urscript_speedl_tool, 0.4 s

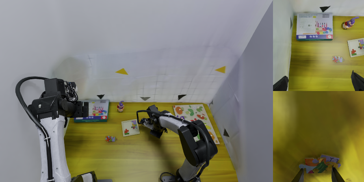R 148 883 361, 9 99 11, 48 -14 87, 39. L -266 579 342, -3 88 48, 100 0 5, 92. Camera 903, 1 78 62, 100 -2 0

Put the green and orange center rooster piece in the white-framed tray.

speedl(in_tool([0.001, 0.000, 0.001, 0.00, 0.00, -0.01]), a=5) # right
rq_move(150) # right
speedl(in_tool([0.000, 0.000, 0.000, 0.00, 0.00, 0.00]), a=5) # left
rq_move(0) # left
